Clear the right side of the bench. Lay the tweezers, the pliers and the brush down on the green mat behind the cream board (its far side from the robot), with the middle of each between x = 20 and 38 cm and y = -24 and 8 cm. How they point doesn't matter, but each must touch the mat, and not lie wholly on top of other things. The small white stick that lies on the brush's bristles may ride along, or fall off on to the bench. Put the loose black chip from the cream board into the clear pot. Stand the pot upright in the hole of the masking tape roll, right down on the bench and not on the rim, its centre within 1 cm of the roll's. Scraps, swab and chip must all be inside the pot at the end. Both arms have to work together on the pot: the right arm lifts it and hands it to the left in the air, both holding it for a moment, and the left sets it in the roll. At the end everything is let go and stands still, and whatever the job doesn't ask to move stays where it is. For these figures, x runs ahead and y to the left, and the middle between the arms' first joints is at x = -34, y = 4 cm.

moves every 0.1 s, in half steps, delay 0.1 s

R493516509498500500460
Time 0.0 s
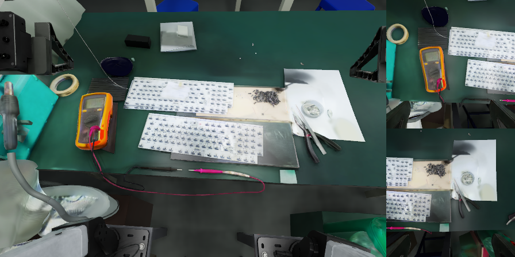C562 R574555301501588547600502493092 L436552310502586550600500495092

R486534517494502501460
R479554528490504501460
R478564534486506500470
R485554528486508500482
R487554529484508500500
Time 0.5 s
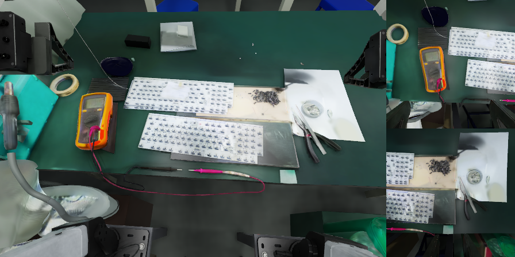C562 R570564305499591541600504494026 L436552310502586550600500495092

R484556532484510498500
R480564536482508498500
R478570536480510500500
R478570536480510500500
R478568536480510498500
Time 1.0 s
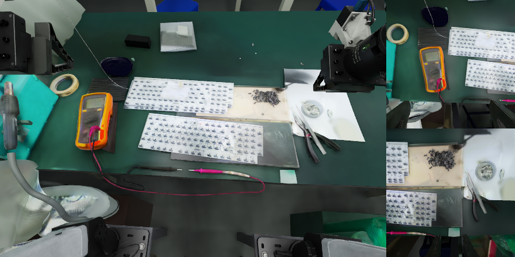C562 R565577312499596528599504490024 L436552310502586550600500495092

R478570536480510498500
R478570538480510498500
R479566540482510498500
R479562544486510498500
R478556550490508499500
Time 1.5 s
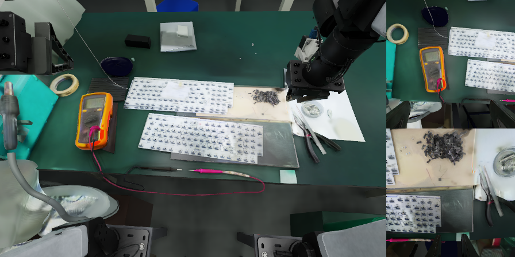C562 R559595317498600509599503486024 L436552310502586550600500495092

R478548554494508497500
R478550552498506498500
R481550548
R487542541504504498500
R491538527
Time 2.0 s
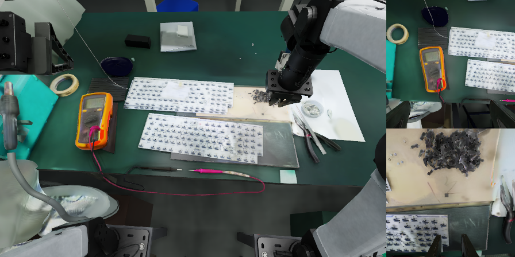C562 R555609324498600501598502482024 L436552310502586550600500495092

R494538515
R495536509
R496534502
R496528502
R498524502
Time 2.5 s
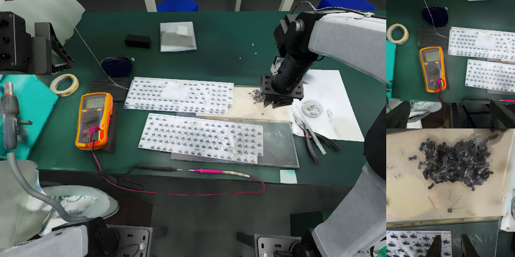C562 R554616327498600503598503481024 L436552310502586550600500495092

R498522504
R498524502
R498524502
R498526500
R498518502
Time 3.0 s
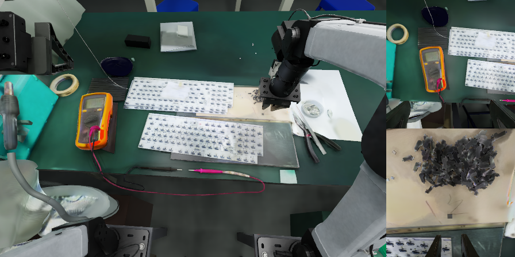C562 R554619327498600503598503481024 L436552310502586550600500495092

R498514500
R498508502
R498508502
R498508502
R498508502
R498506502
